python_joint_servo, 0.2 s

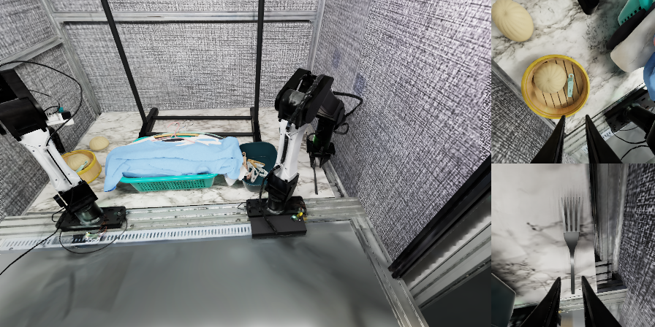R joints -47 92 54 -52 1 -34, 175 -495 54, -2 -1 -100, -23 -97 1, 29. L joints 45 89 74 -79 15 79, 207 449 157, 12 -25 -96, -56 -82 14, 26. Camera -496 -160 669, 75 -6 -66, -8 -100 0
right.servo_j([-0.820, 1.608, 0.946, -0.914, 0.024, -0.591])
right.gripper.move(0.029)
left.servo_j([0.786, 1.558, 1.288, -1.385, 0.267, 1.371])
left.gripper.move(0.026)

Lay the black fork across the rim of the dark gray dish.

right.servo_j([-0.826, 1.605, 0.927, -0.896, 0.013, -0.605])
right.gripper.move(0.030)
